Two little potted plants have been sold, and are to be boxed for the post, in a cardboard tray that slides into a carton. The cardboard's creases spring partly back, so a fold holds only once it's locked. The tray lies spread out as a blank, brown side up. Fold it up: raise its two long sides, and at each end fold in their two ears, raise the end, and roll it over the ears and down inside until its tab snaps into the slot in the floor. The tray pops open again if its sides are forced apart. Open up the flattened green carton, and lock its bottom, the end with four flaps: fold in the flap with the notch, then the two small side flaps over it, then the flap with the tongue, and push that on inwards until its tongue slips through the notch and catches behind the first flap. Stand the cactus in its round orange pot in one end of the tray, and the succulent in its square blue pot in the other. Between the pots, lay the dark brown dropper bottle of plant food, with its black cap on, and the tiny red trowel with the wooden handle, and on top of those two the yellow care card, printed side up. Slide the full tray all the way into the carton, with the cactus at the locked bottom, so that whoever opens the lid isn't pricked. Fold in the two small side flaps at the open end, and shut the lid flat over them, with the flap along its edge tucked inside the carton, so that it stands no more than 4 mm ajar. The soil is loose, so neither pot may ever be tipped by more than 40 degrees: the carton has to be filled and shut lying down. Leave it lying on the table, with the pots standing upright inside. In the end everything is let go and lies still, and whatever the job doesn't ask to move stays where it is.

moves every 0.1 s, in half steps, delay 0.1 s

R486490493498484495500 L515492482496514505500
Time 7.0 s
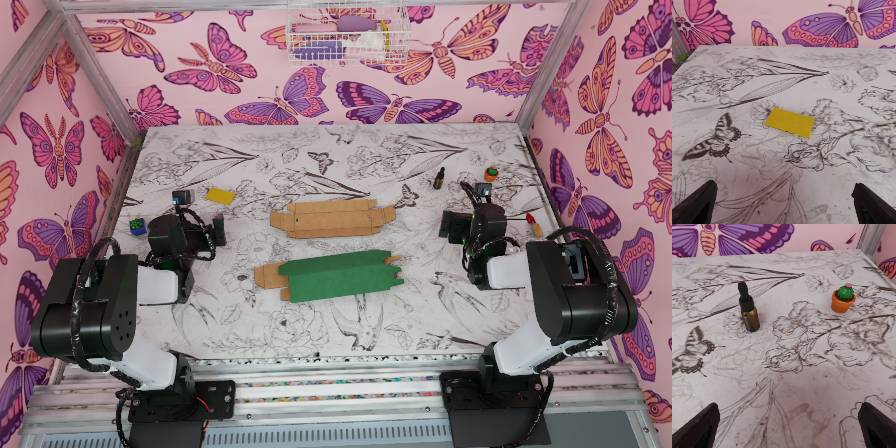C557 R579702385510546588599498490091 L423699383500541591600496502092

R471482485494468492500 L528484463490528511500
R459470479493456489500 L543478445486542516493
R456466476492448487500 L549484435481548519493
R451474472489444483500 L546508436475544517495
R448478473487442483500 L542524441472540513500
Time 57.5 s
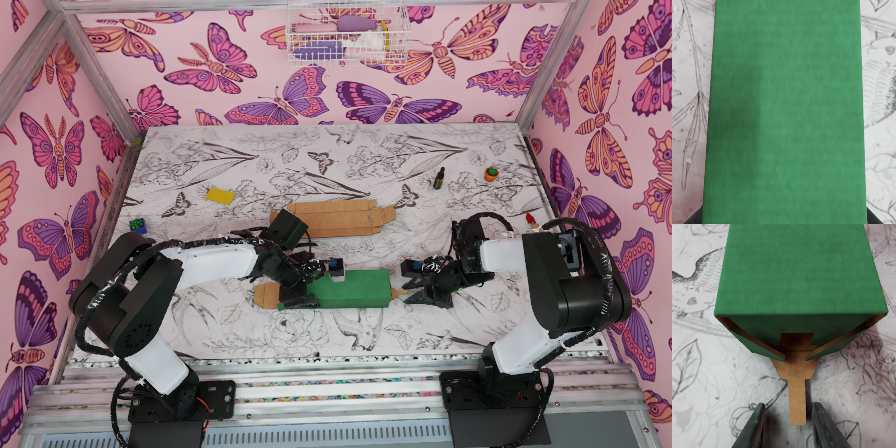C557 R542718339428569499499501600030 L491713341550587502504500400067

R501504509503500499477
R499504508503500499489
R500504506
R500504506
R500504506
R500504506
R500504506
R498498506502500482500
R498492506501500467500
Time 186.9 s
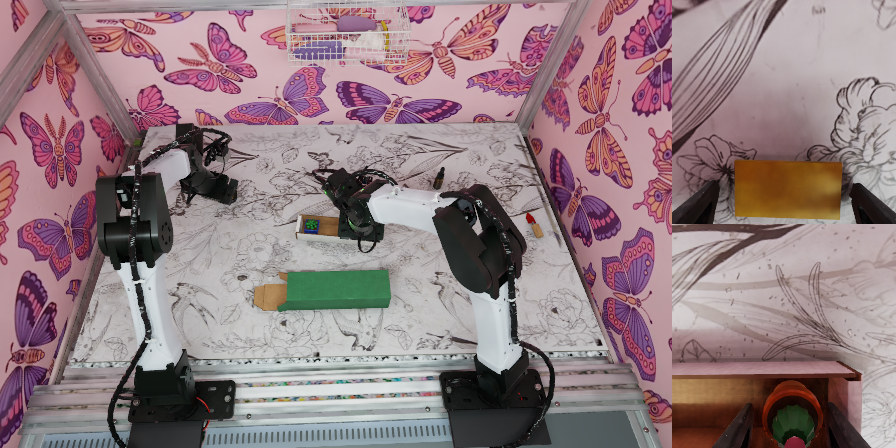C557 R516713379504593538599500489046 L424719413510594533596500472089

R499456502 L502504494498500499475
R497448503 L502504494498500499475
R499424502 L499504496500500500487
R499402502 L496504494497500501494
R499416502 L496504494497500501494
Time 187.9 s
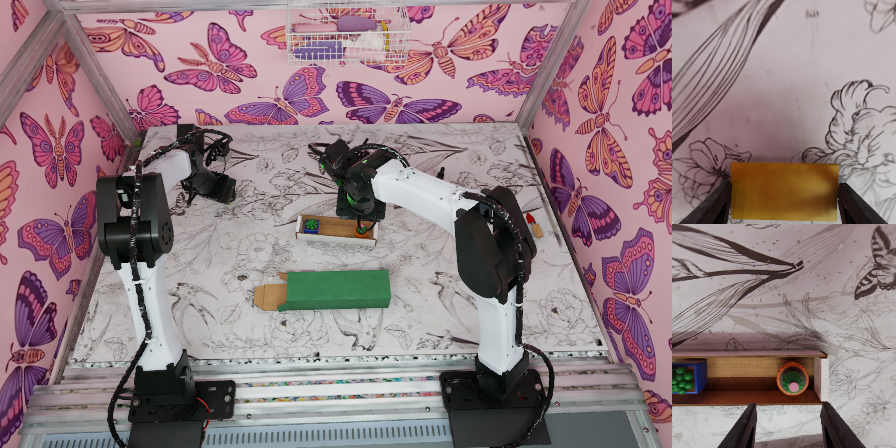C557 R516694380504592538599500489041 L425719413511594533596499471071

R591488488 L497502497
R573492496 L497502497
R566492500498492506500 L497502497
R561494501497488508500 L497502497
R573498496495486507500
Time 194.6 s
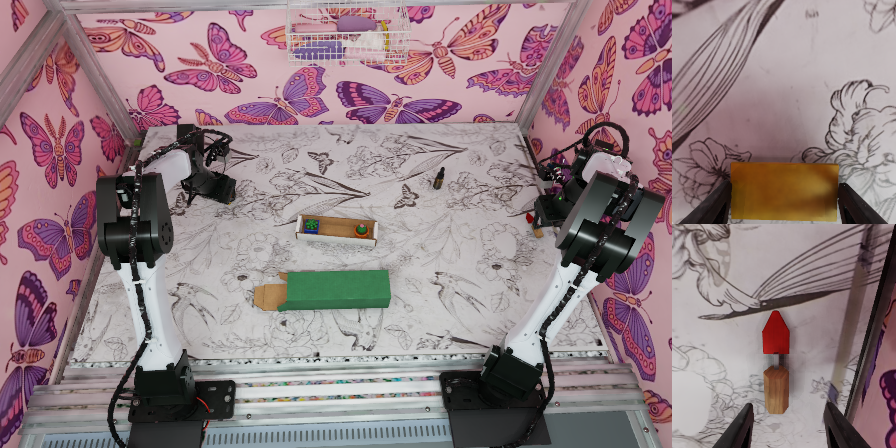C557 R629710381499599511599500511046 L425719413511594534596499471071

R487534493495504502500
R487536493495504502500
R486532493
R486526493
R487520493
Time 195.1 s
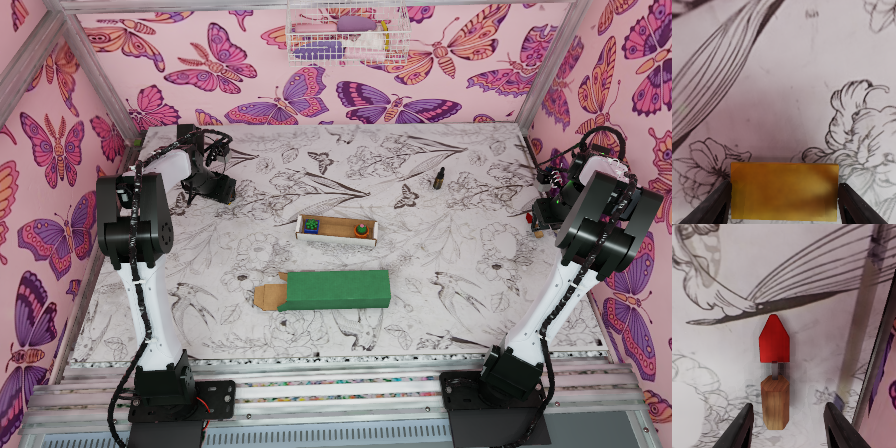C557 R629714381499599511599500510046 L425719413511594534596499471071

R487518493
R486518493
R486518493
R487516493
R493510495
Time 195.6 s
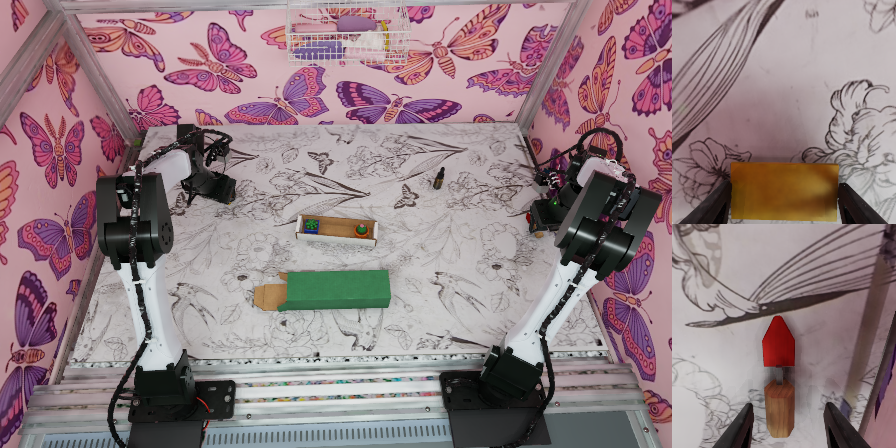C557 R628715381499599510600500510046 L425719413511594534596499471071

R499504497
hold
hold
R501498498500500500466
R501498498500498500466
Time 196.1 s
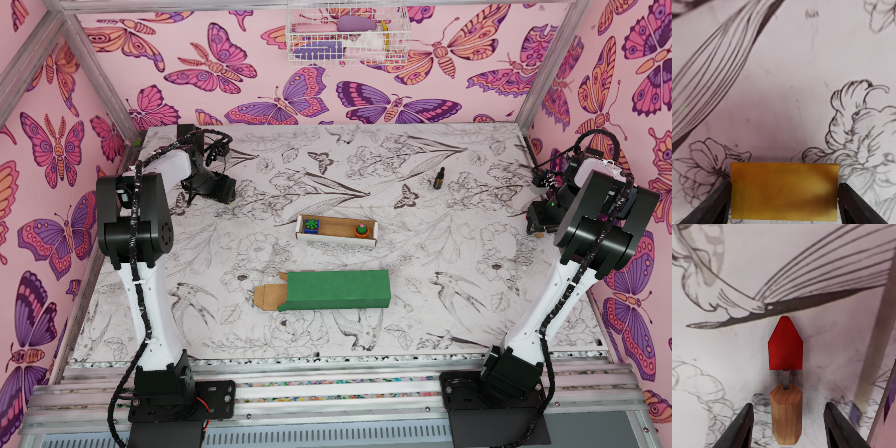C557 R627716380498600509600501509038 L425719413511594534596499471071

R501500498500498500482
R501498498500498500494
R501498498500500500494
R501498498500500500494
R501498498500500500504
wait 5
R501454498
R501408498
R489368502500490500500
R476340506503480497500
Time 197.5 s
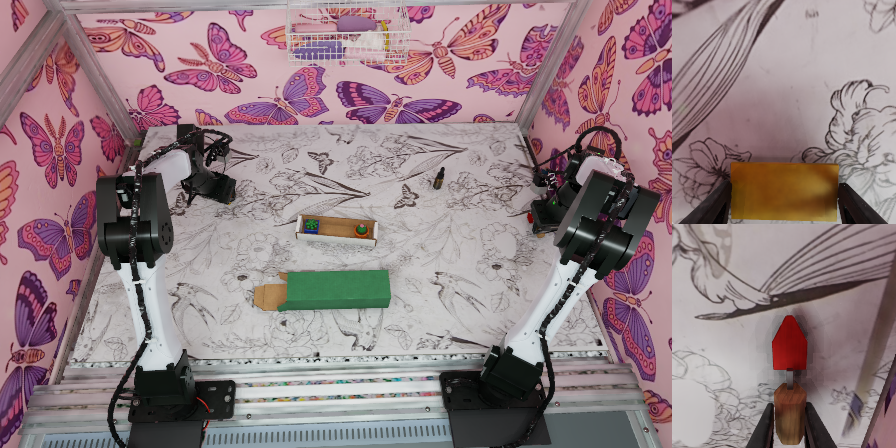C557 R627713380497600507600503509018 L425719413511594534596499471071

R448366498503472499500
R417406489499468502500
R402444484495466502500
R400470488495468502500
R404480489497470503500
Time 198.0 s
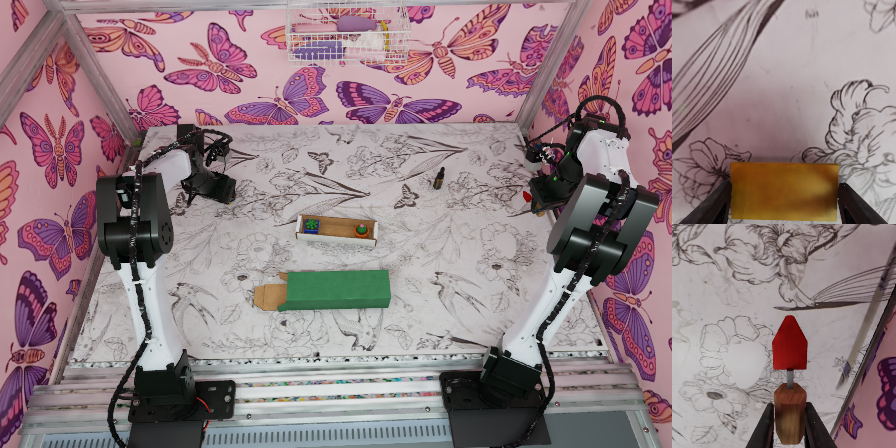C557 R617694381496600508597501526018 L425719413511594534596499471071

R407482492499470502500
R439480497502480501500
R439478499504480501500
R432480501504478501500
R416482498504474501500
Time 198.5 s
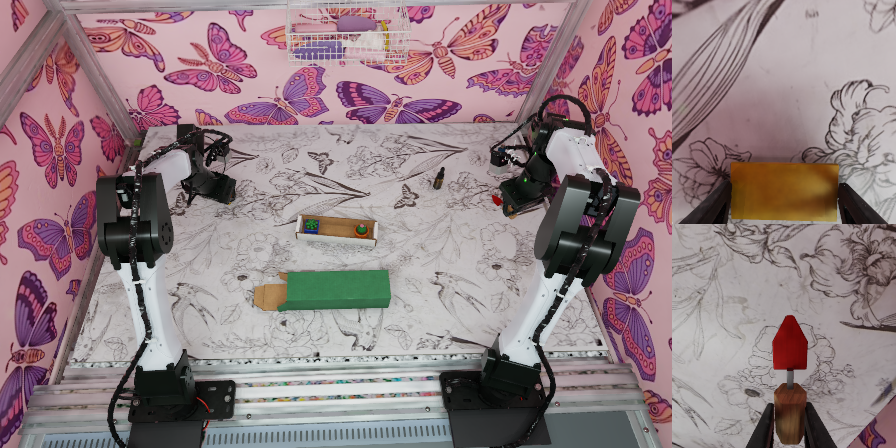C557 R602695380494600503592504540018 L425719413511594534596499471071

R432480501506478502500
R433478504506478502500
R430480505508478503500
R416482502506474502500
R431480503506480502500
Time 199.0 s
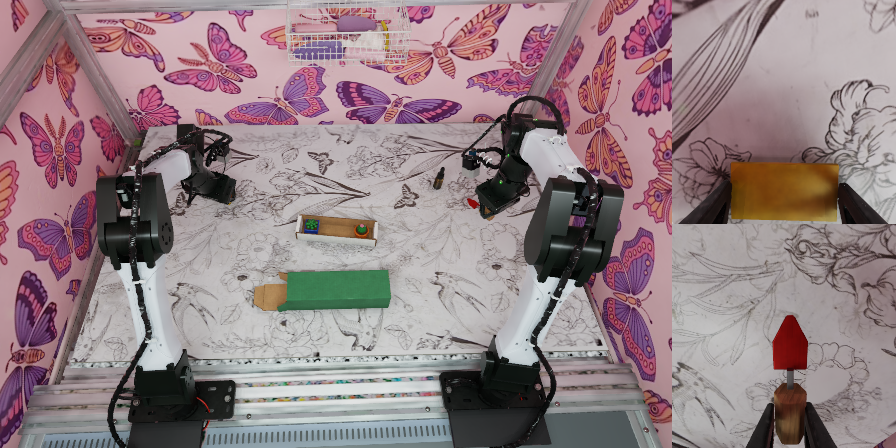C557 R587695379493600500584506554018 L425719413511594534596499471071

R432480506508480503500
R431480503507480505500
R418482503505476504500
R433480504505480504500
R428482504504480506500
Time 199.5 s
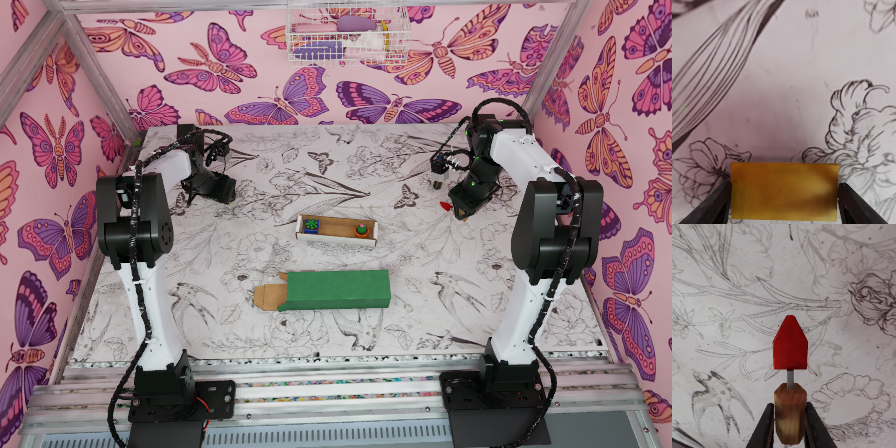C557 R573696379493600499574507567018 L425719413511594534596499471071

R428482506504480506500
R413484505502476505500
R430484507502480505500
R428490504501480504500
R427496504498480506500
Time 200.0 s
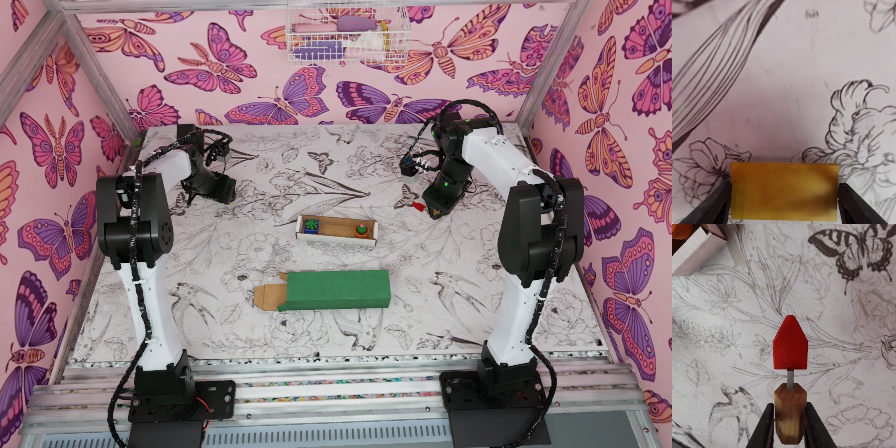C557 R559694379491600499563506577018 L425719413511594534596499471071

R414496503498476506500
R429496502498480506500
R428494500498480506500
R427494502497478503500
R411494504497474503500
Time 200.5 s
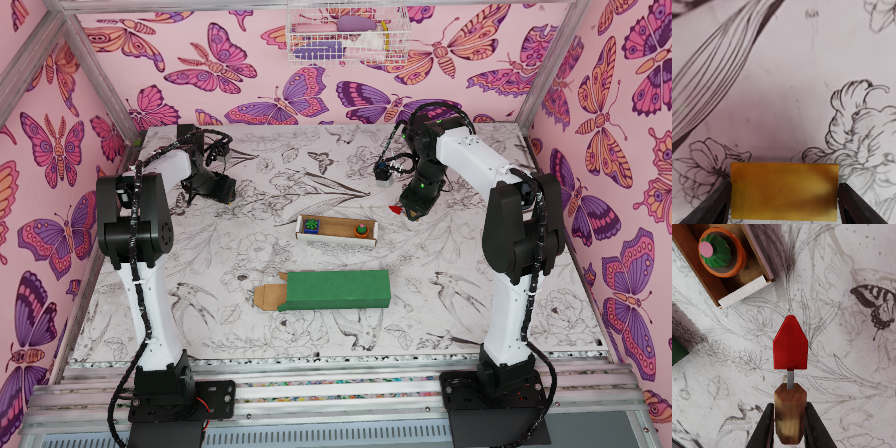C557 R547695378491600497553508584018 L425719413511594534596499471071

R430496500497478503500
R430498494497478503500
R430496494496478505500
R415496499496474505500
R429496496496478505500
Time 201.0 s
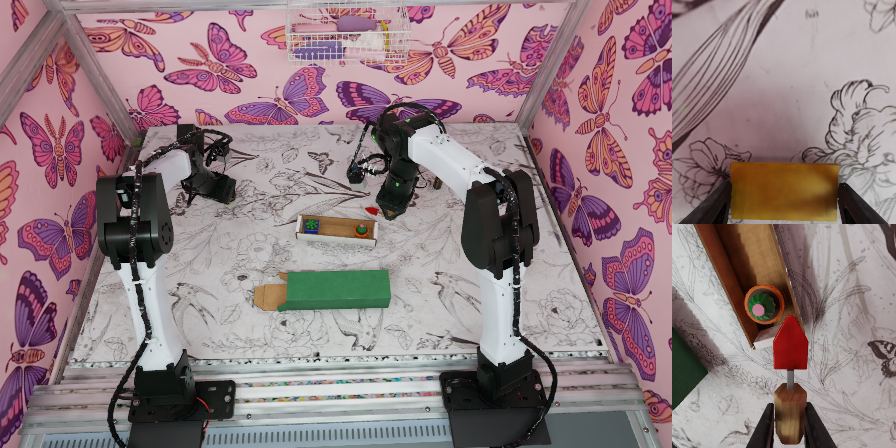C557 R532695380491599495540508591018 L425719413511594534596499471071

R429498492494478504500
R431498490495478502500
R425498497495478502500
R431500490495478502500
R449512488493480502500
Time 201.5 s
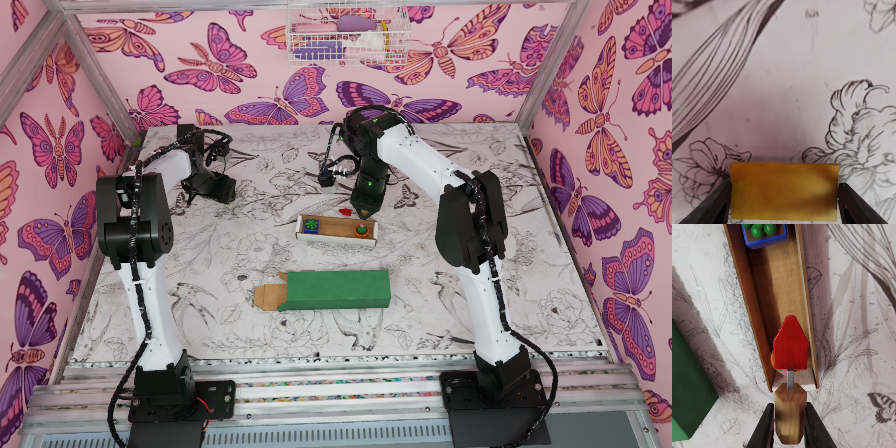C557 R518696380490599494526509596018 L425719413511594534596499471071

R466518488493484502500
R473520492495486502500
R472518494495486502500
R472514496496486505500
R471510498498488506500
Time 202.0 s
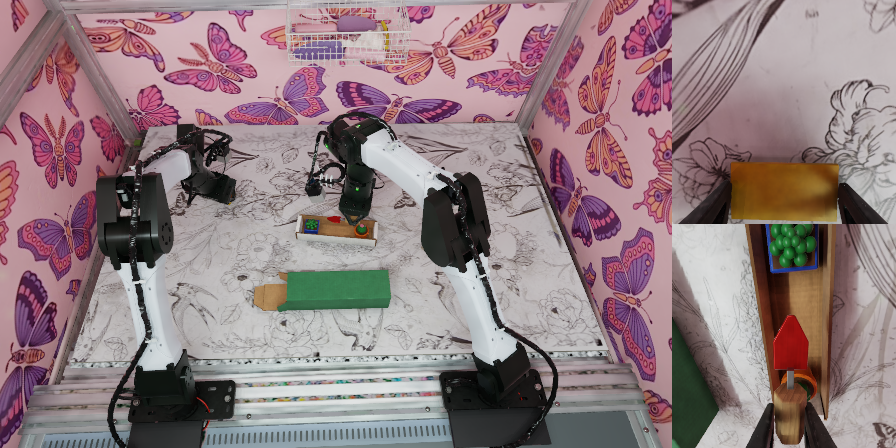C557 R513700379492599490517511598018 L425719413511594534596499471071

R473510497498488506500
R473510499499490504500
R472510501498490506500
R475508499498492506500
R482504498499494504500
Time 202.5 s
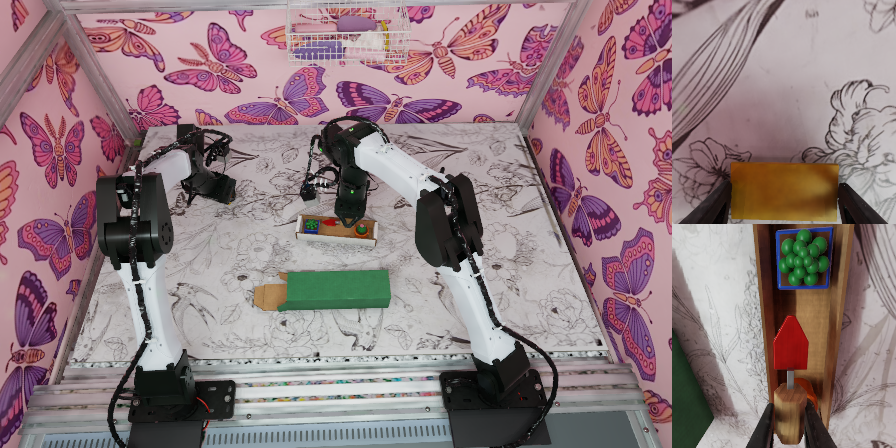C557 R510702379492599489512512598018 L425719413511594534596499471071

R484500498501496504500
R484498498501496504500
R485498499501496504500
R485498499
R487498500
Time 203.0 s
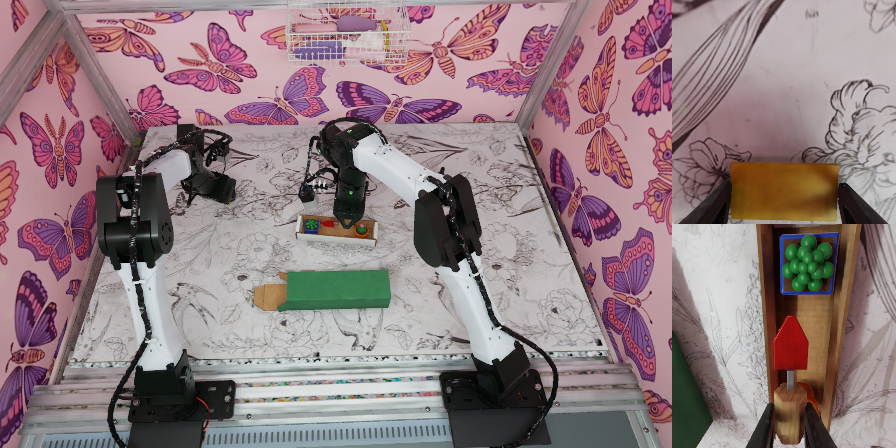C557 R509703379492599489511512599018 L425719413511594534596499471071

R489498500
R496500501
hold
hold
hold
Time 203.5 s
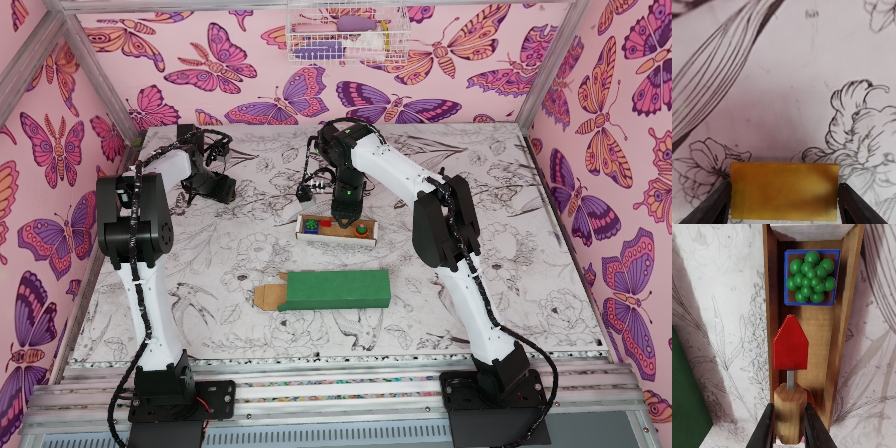C557 R508703379490599488509512599018 L425719413511594534596499471071

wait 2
R506508502
R507516505
R510524508500498500500
R514530507
R514538503
R511542500
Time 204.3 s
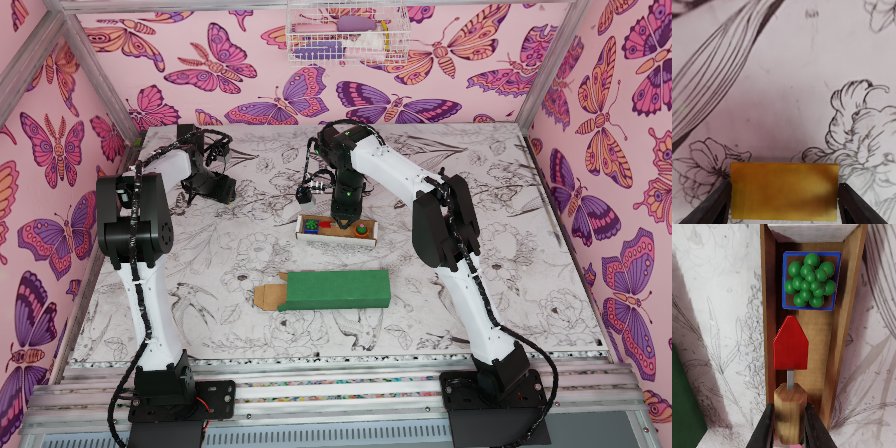C557 R508705379490599489508512599018 L425719413511594534596499471071

R508532501
R506526502
R504524501
R507528498
R507520498
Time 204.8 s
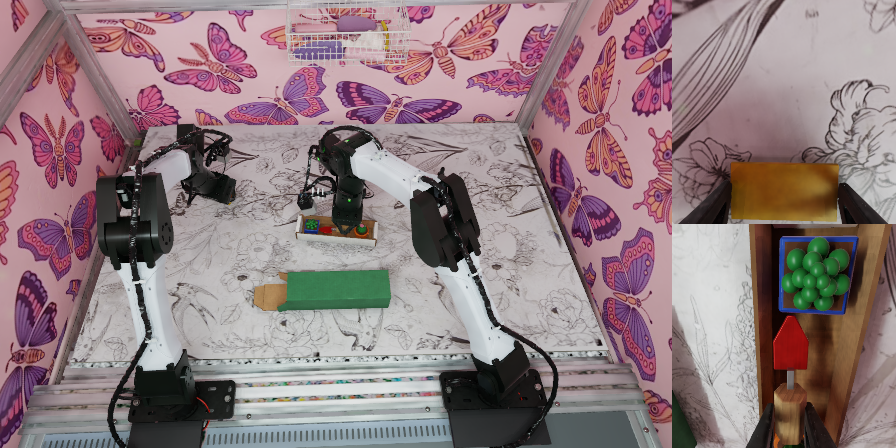C557 R508710379490599488507512599018 L425719413511594534596499471071

R506516500
R506518500
R508522496
R507520498
R506512500
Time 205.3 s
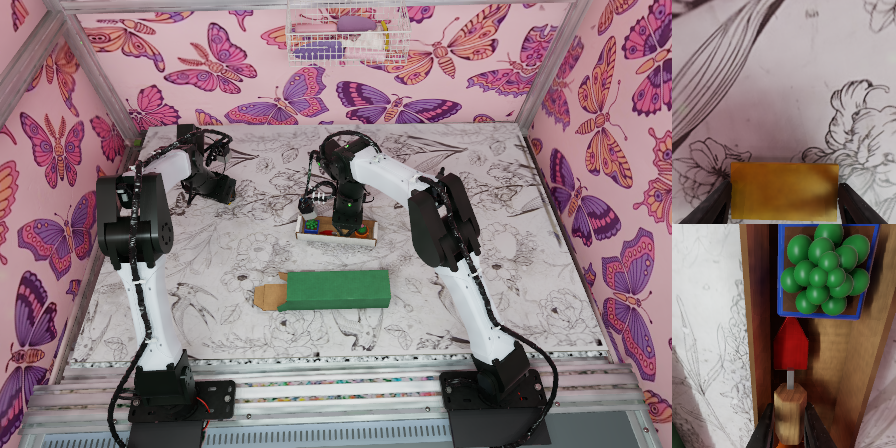C557 R508713379490599488507513599018 L425719413511594534596499471071

R506508500
R507506498
R508506496
R510504497
R510504497
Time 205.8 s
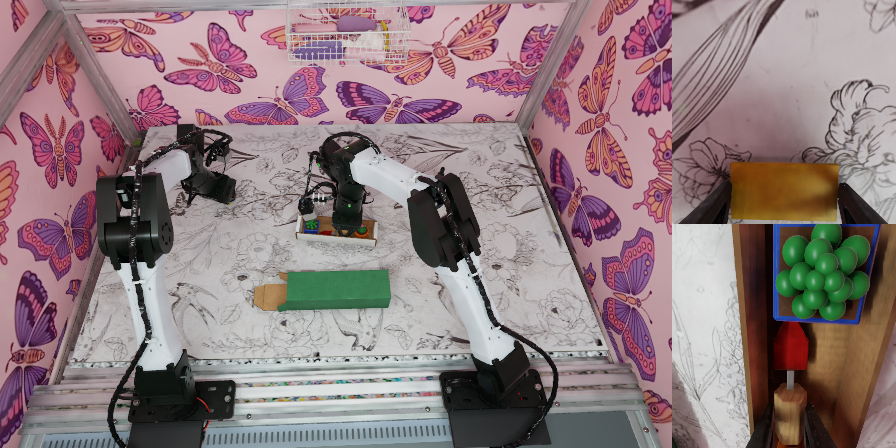C557 R508714379490599489507512599018 L425719413511594534596499471071

R507502498
hold
R501496503
R502496501
R502496501
R502496501
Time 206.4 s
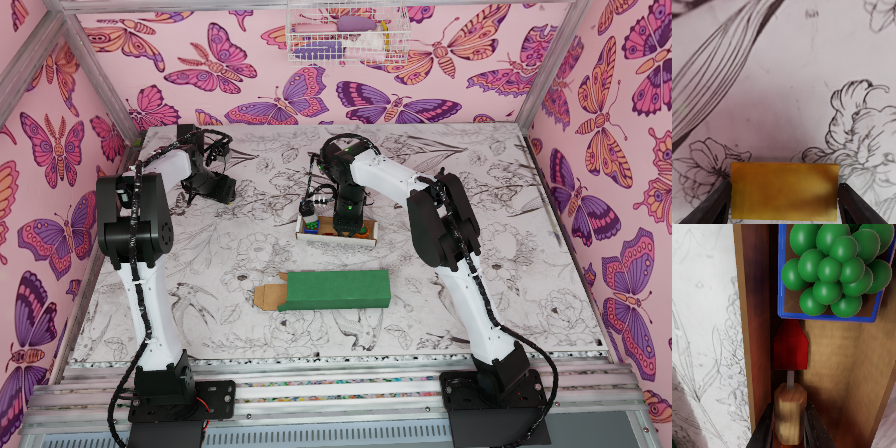C557 R509715378490599488507513599018 L425719413511594534596499471071

R501496503
R502496501
R502496501
R502496501
R501496503
R501496503501500498514
R501496503
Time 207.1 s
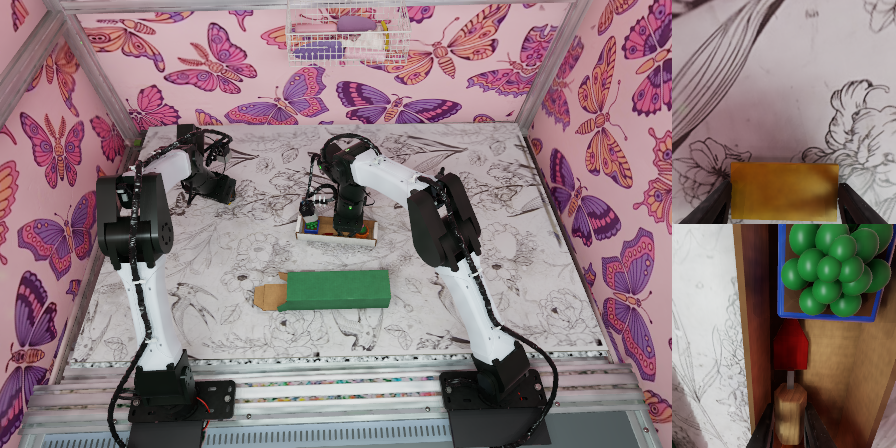C557 R509715378490599488507513599018 L425719413511594534596499471071

R501496504
R501496504500500500493
R501496504500500500493
R499498504500500500495
R500486506
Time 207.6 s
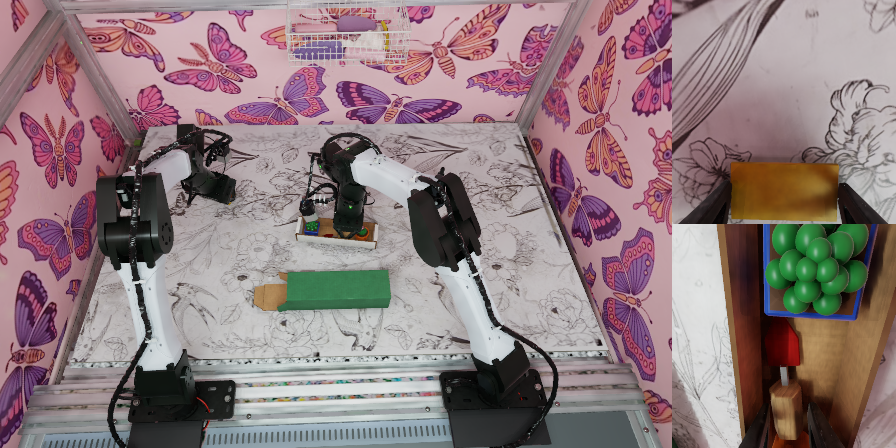C557 R509715378491599488508513599024 L425719413511594534596499471071

R500474506
R502466505
R504466501
R506454496502502501500
R506442494509506503500
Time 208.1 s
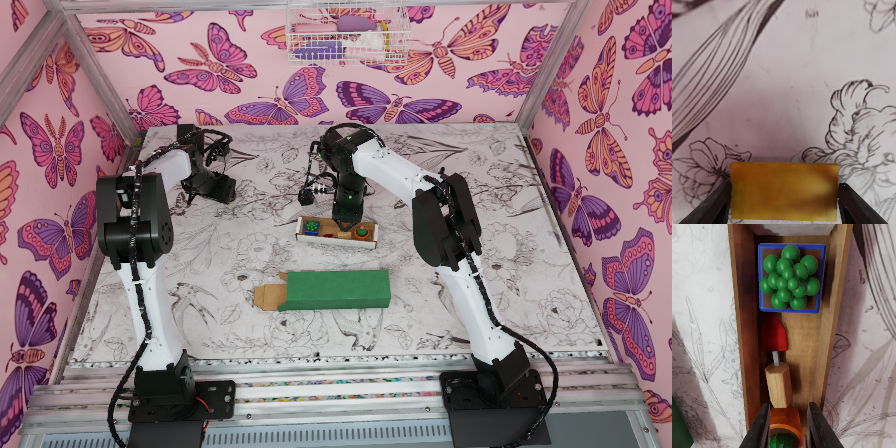C557 R508707381489599491508510599024 L425719413511594534596499471071

R507428492515508505500
R504408495522510510500
R516430508522512510500
R535466515517514510500
R539498516514516509500
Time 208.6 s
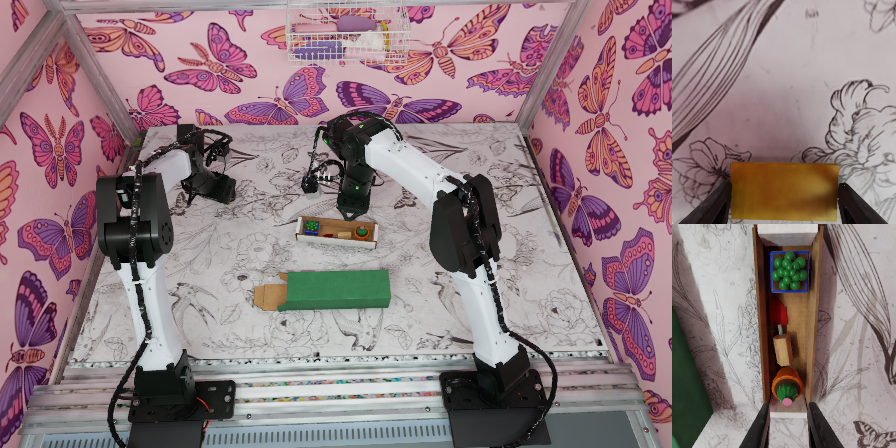C557 R510695379486599499512503599024 L425719413511594534596499471071

R537512522516518510500
R523504525519520513500
R514494526524518517500
R521488531531526522500
R532490535534532525500
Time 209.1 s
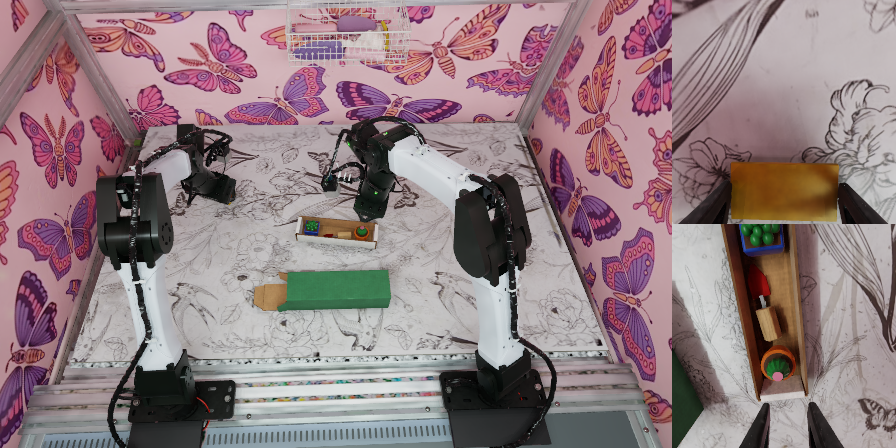C557 R520696380484599505522499597024 L425719413511594534596499471071

R543490541537538528500
R541486551541540529500
R539486552542540530500
R536484553544538531500
R539484552545540529500
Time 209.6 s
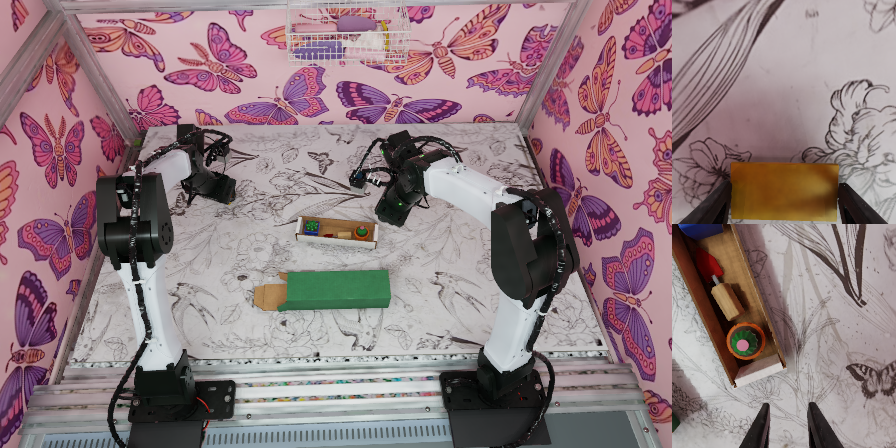C557 R532698381476593526546487588024 L425719413511594534596499471071

R540482555545540529500
R540478555547540529500
R542476555547540529500
R545474552547540529504
R546470555549542530500
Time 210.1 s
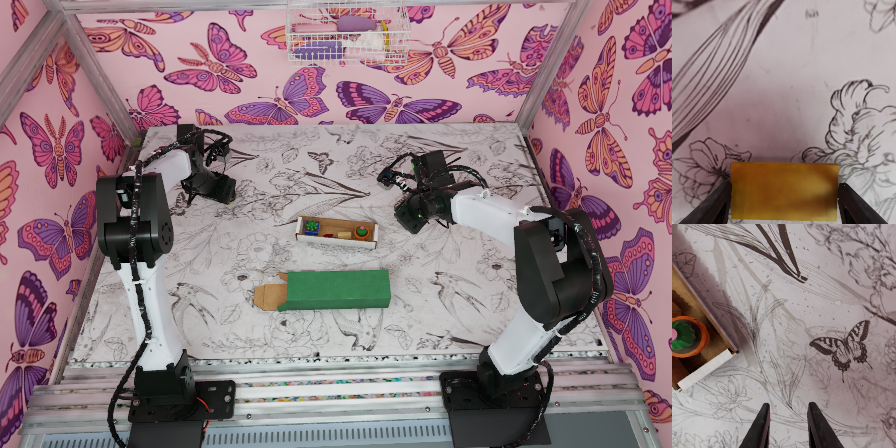C557 R543701384474583549568480570024 L425719413511594534596499471071

R549468554549542530508
R550464552549542530506
R551462552551540529508
R552458550551540529505
R555458549551542529507
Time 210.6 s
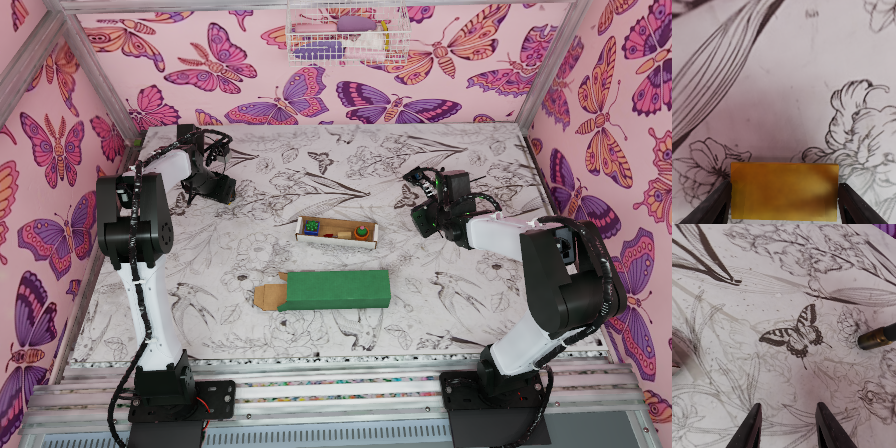C557 R553703388479571567585479549035 L425719413511594534596499471071

R555456549551542529505
R556464552551542529508
R557476550549542528505
R537480539539530520500
R528480540538528520505
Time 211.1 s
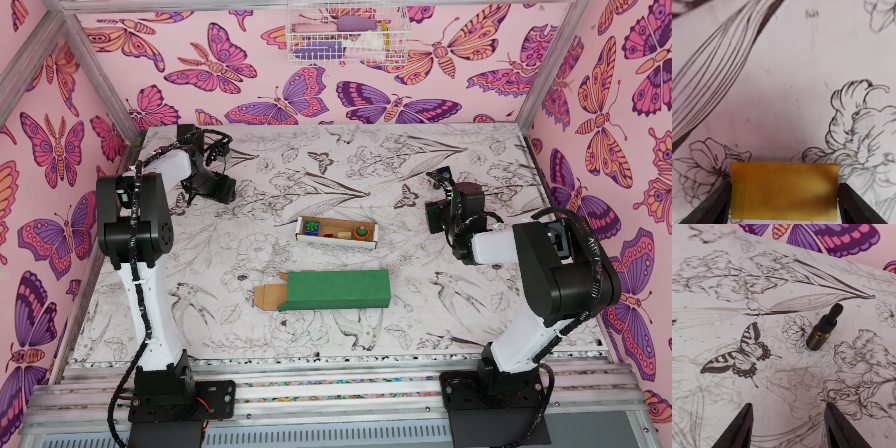C557 R563703394490553584596484522046 L425719413511594534596499471071

R519476541540528519505
R519486541538528518500
R516484527531522513500
R510476525529518513505
R505470523529516513505
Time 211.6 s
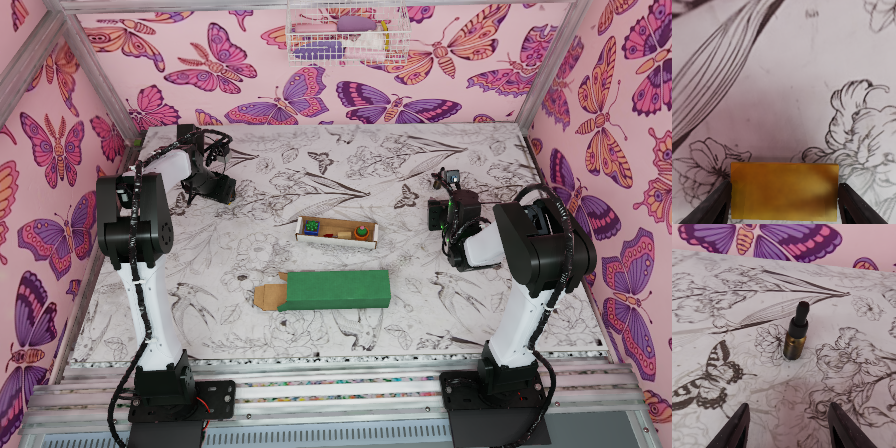C557 R568707400501542591599490503052 L425719413511594534596499471071

R503482522526516511500
R498488523524514511500
R498482525526514511500
R499478527528514512500
R499476521526512509500
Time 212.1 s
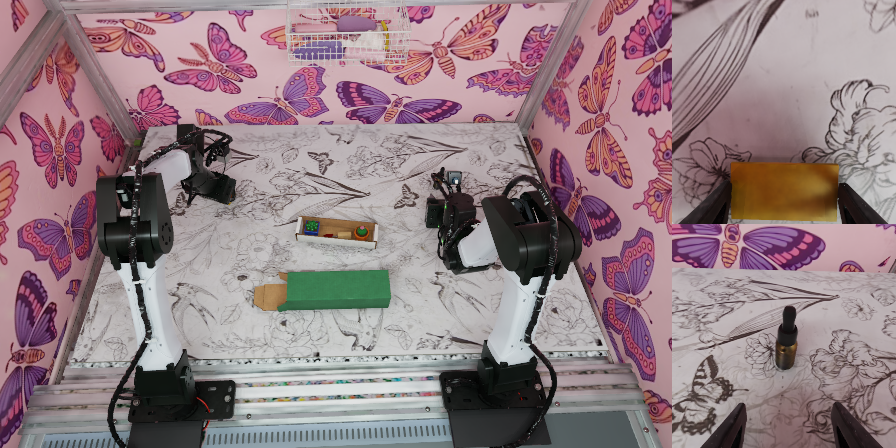C557 R569709403507536593600494495055 L425719413511594534596499471071

R498474516523510508500
R496472511519506507500
R495472509517504506500
R495476507516502503500
R494478506514502503500
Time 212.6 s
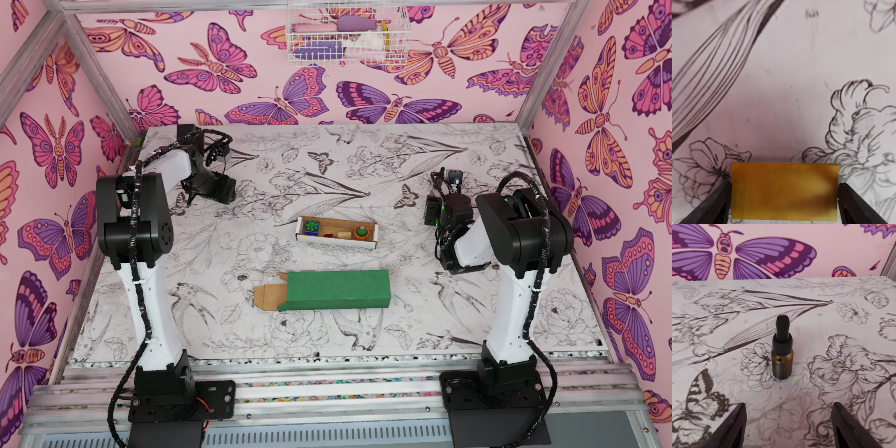C557 R570709404510533594599497490055 L425719413511594534596499471071

R494482504512502502500
R497486503509500503500
R499490502506500502500
R502494501
hold
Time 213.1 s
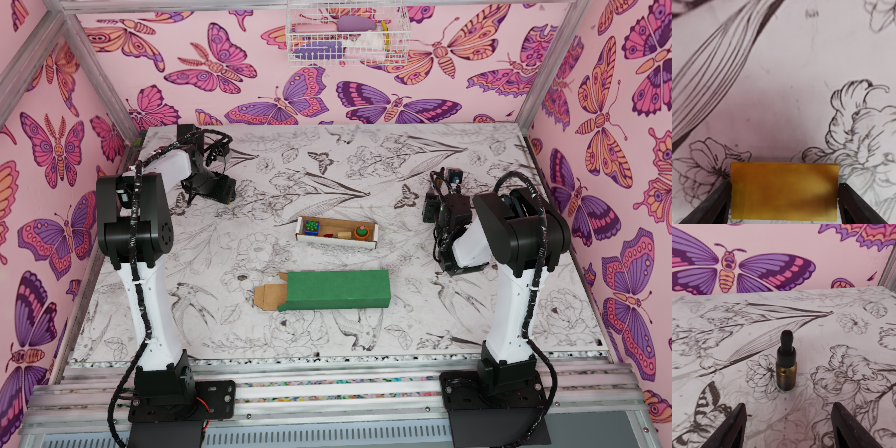C557 R569706405510527596599499490055 L425719413511594534596499471071

hold
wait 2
R502516513
R501528526
R501538539
R502534543
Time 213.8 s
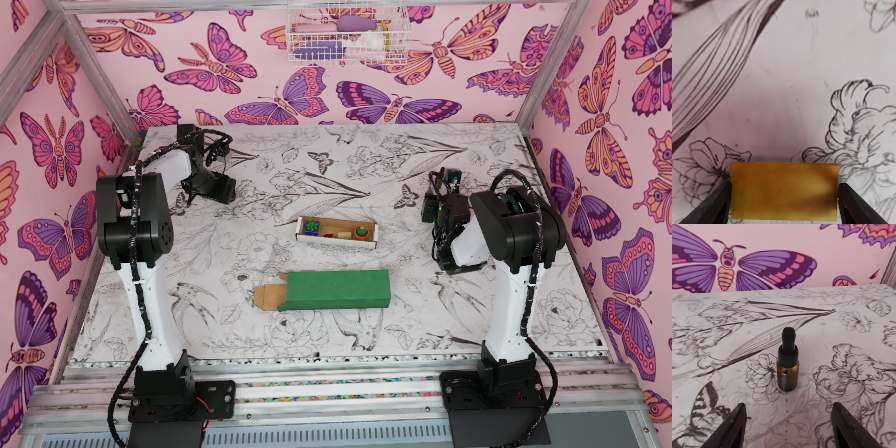C557 R568709407511528595599498489055 L425719413511594534596499471071

R501518532
R501504532
R500498530
R501496532
R501502522
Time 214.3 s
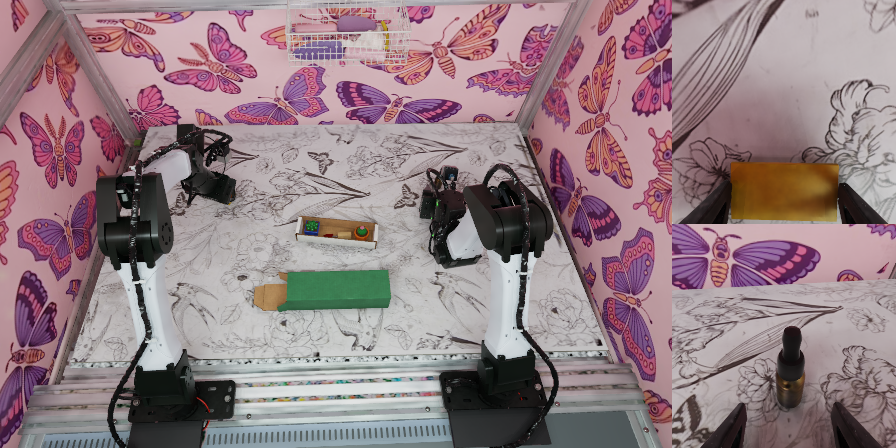C557 R569713413511528595599499489055 L425719413511594534596499471071

R500508517
R502512518
R503512520
R503512522
R502514518
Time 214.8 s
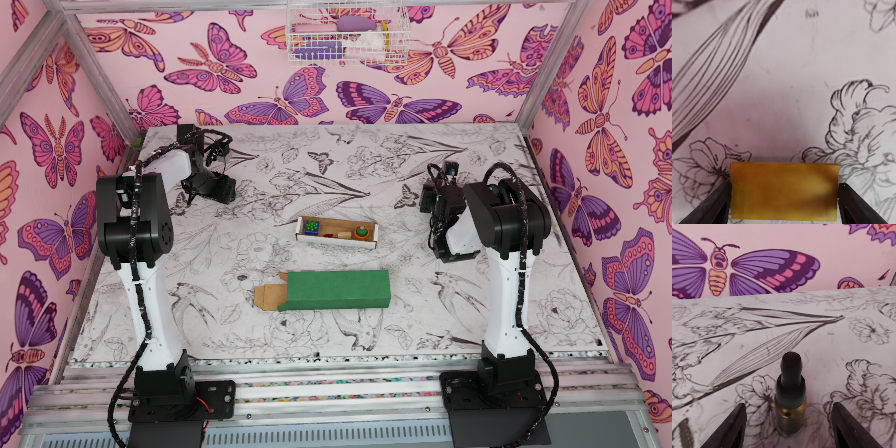C557 R570712417511525596599500489055 L425719413511594534596499471071

R500514513494498498500
R500516506494498498500
R499514502494498498500
R499514502494498498500
R499512502
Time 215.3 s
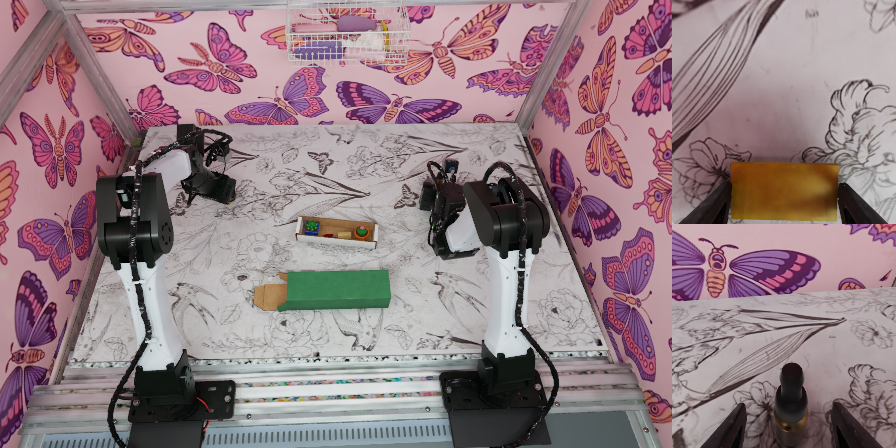C557 R570712419511525596599500489055 L425719413511594534596499471071

R499512502494496498500
R499510502
R499508502
R499504502
hold
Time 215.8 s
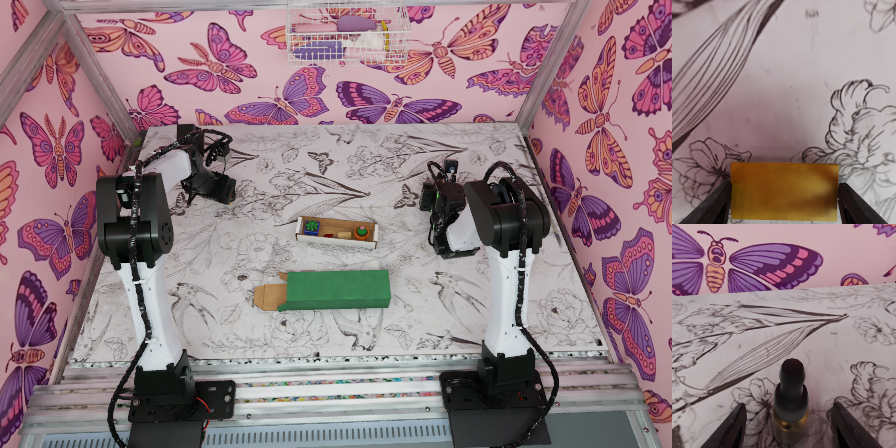C557 R570713419510527596599500490055 L425719413511594534596499471071

hold
hold
hold
R501498503502502501485
R501498503502502501485
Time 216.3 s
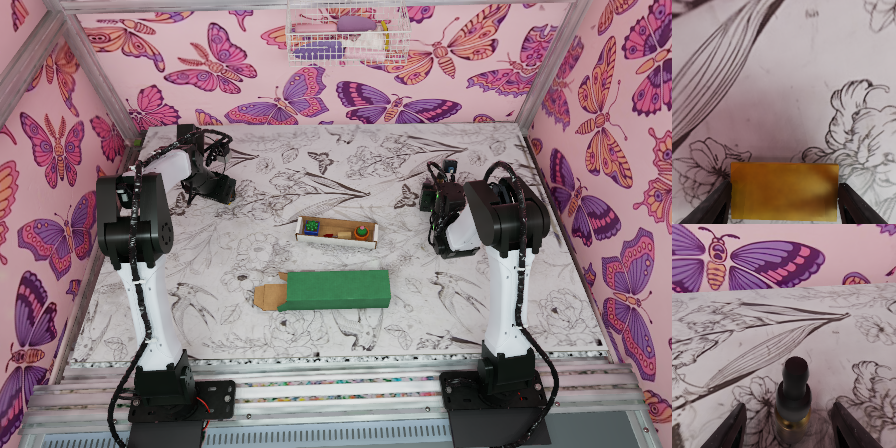C557 R569714419510528596600499490052 L425719413511594534596499471071

R501498503502500501491
hold
hold
hold
R499498502502500501474
R499498502502500501474
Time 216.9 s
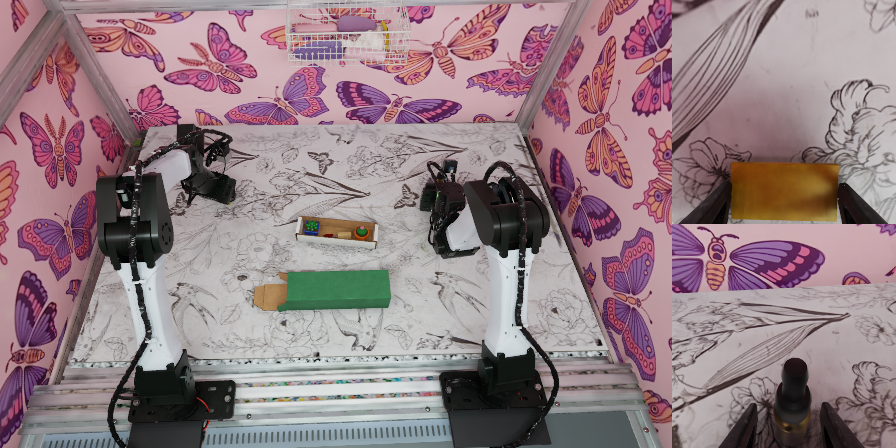C557 R570714419510528596600499490035 L425719413511594534596500471071

R499498502502500501487
R499496502502500501494
R500496500502500501494
R500496500500500500494
R500496500500500500504
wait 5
R500472500
R500446500
R500420500496496494500
R500402500493492489500
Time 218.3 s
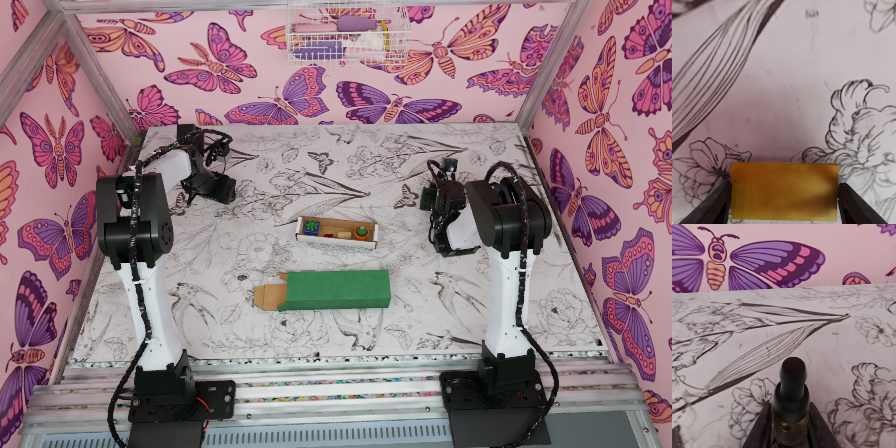C557 R570713419510529595600499490021 L425719413511594534596500471071

R497418497488488485500
R494448494483486483500
R491472490477484481500
R489478490475482481500
R474466482473478475500
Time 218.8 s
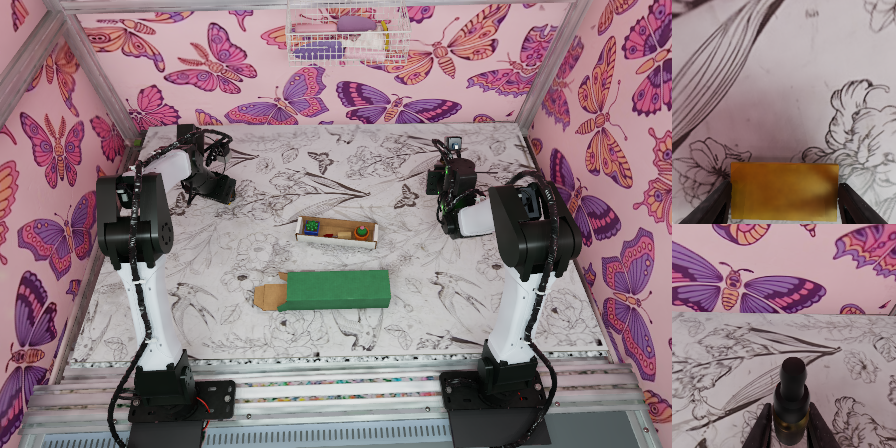C557 R569697419506532594600491497021 L425719413511594534596500471071

R460450475472472471500
R441458464469468468500
R429476455466466464500
R416502449462464463500
R418520443458466462500
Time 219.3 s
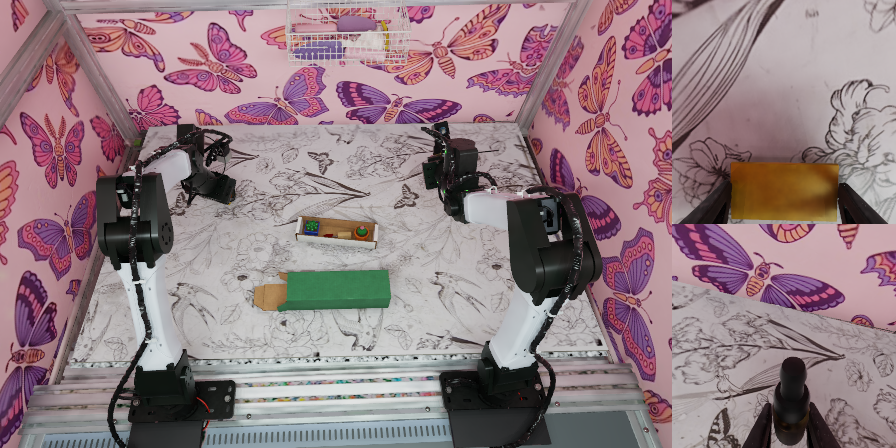C557 R562688416498545589596476515021 L425719413511594534596500471071

R425520443460468462500
R431512444462468463500
R435504445465470462500
R437500444467470461500
R438502442467470461500
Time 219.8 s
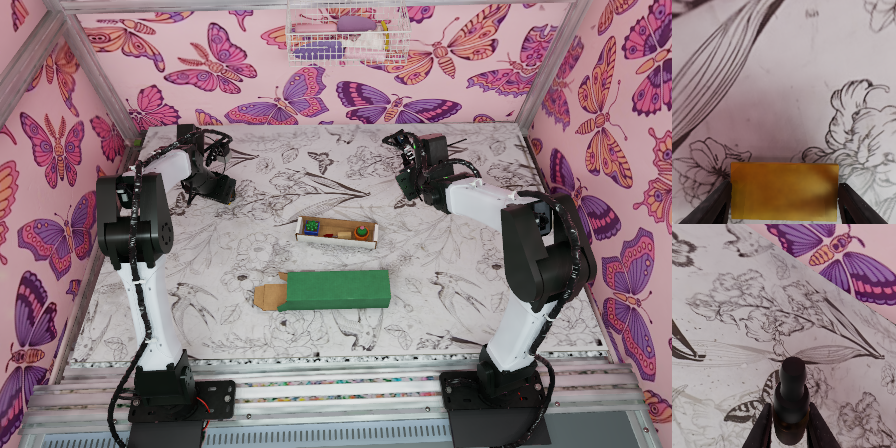C557 R546691407490566575583464542021 L425719413511594534596500471071

R441508441465470460500
R443516439464470459500
R445528440460470458500
R447538434457470455500
R450538431457470455500
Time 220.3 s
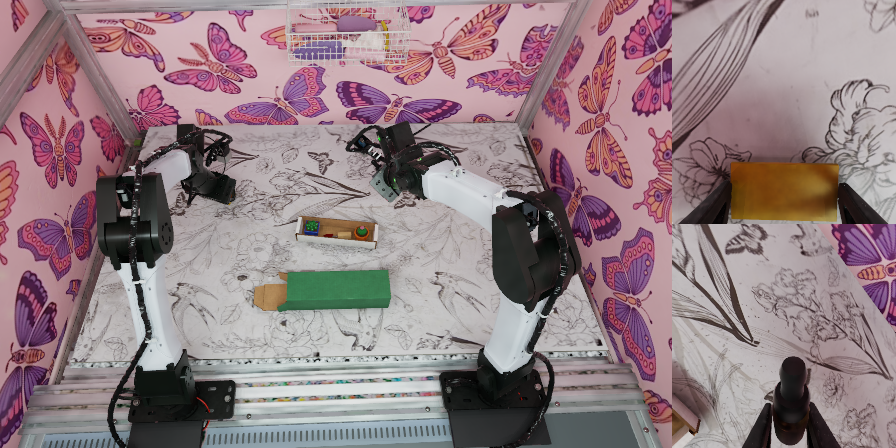C557 R531688400489578562565458564021 L425719413511594534596500471071

R451534429457470453500
R453530430459470454500
R455530429459470454500
R460532426459470454500
R484528437467480461500
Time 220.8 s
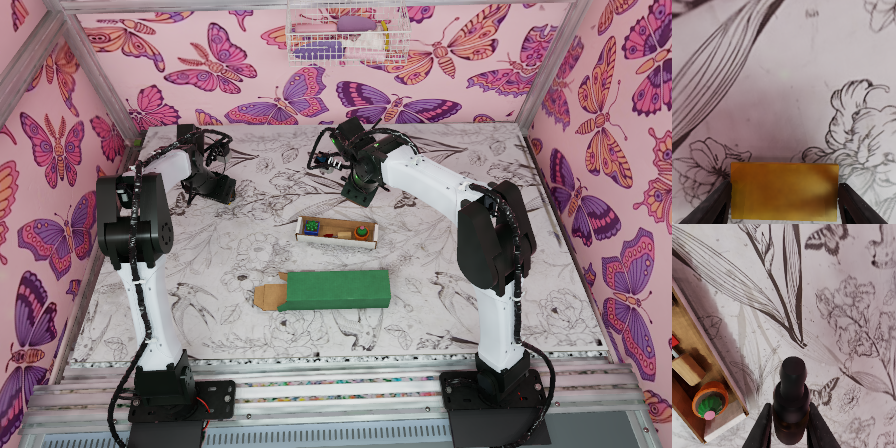C557 R517690394495589546544461581021 L425719413511594534596500471071

R491528442469480463500
R496526446470482464500
R490524452472482465500
R495524454477484470500
R507530456477486470500
